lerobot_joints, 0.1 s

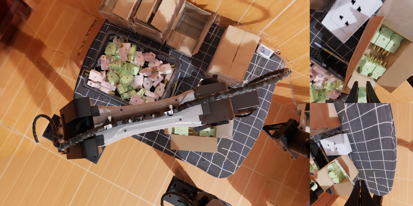R joints -27 100 79 -75 -28 -14, 297 -288 128, 12 47 -88, -21 -85 -48, 4. L joints -52 116 106 -78 -2 -10, 248 -76 132, 4 1 -100, -67 -74 -3, 14. Camera 149 -1 784, 11 6 -99, 45 -89 0
{"right_j1.pos": -26.6, "right_j2.pos": 100.3, "right_j3.pos": 78.7, "right_j4.pos": -74.8, "right_j5.pos": -28.1, "right_j6.pos": -13.6, "right_grip.pos": 4, "left_j1.pos": -51.9, "left_j2.pos": 116.2, "left_j3.pos": 105.9, "left_j4.pos": -78.5, "left_j5.pos": -1.9, "left_j6.pos": -9.5, "left_grip.pos": 15}

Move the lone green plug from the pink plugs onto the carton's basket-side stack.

{"right_j1.pos": -26.6, "right_j2.pos": 100.3, "right_j3.pos": 78.7, "right_j4.pos": -74.8, "right_j5.pos": -28.1, "right_j6.pos": -13.6, "right_grip.pos": 4, "left_j1.pos": -54.8, "left_j2.pos": 122.7, "left_j3.pos": 115.3, "left_j4.pos": -85.0, "left_j5.pos": -0.9, "left_j6.pos": 11.1, "left_grip.pos": 0}
